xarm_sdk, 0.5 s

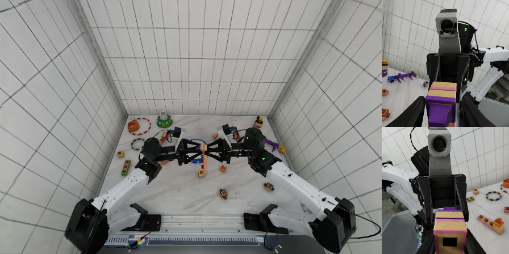R 214 -8 344, 5 100 -8, 94 -7 -34, 31. L 215 27 349, 10 -99 10, -95 -7 31, 41. Camera -129 61 893, 65 0 -76, 0 -100 0
right.set_servo_cartesian([214.1, -8.4, 343.7, -103.5, -69.7, 10.0])
right.set_gripper_position(284)
left.set_servo_cartesian([214.7, 27.2, 349.5, 72.3, -71.1, 22.6])
left.set_gripper_position(379)

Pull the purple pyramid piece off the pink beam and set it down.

right.set_servo_cartesian([206.3, -8.4, 345.7, -102.0, -69.8, 11.7])
right.set_gripper_position(0)
left.set_servo_cartesian([203.5, 24.6, 340.2, 77.5, -70.5, 13.8])
left.set_gripper_position(367)
